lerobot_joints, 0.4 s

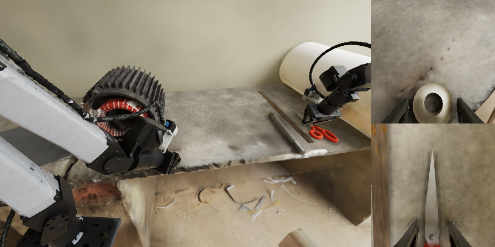R joints 3 115 73 -25 -1 -3, 449 -371 2, 39 4 -92, 12 -99 1, 41. L joints -49 82 17 21 -15 -14, 236 195 5, 65 -36 -68, -49 -87 0, 62. Camera -136 112 417, 80 6 -59, 5 -100 -3
{"right_j1.pos": 3.4, "right_j2.pos": 115.3, "right_j3.pos": 73.4, "right_j4.pos": -25.3, "right_j5.pos": -0.7, "right_j6.pos": -3.3, "right_grip.pos": 44, "left_j1.pos": -48.8, "left_j2.pos": 82.4, "left_j3.pos": 16.8, "left_j4.pos": 21.5, "left_j5.pos": -14.7, "left_j6.pos": -13.6, "left_grip.pos": 66}

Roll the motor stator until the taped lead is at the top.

{"right_j1.pos": 3.5, "right_j2.pos": 114.5, "right_j3.pos": 73.9, "right_j4.pos": -27.3, "right_j5.pos": -0.6, "right_j6.pos": -3.4, "right_grip.pos": 45, "left_j1.pos": -49.1, "left_j2.pos": 81.2, "left_j3.pos": 17.2, "left_j4.pos": 19.8, "left_j5.pos": -14.8, "left_j6.pos": -13.8, "left_grip.pos": 66}
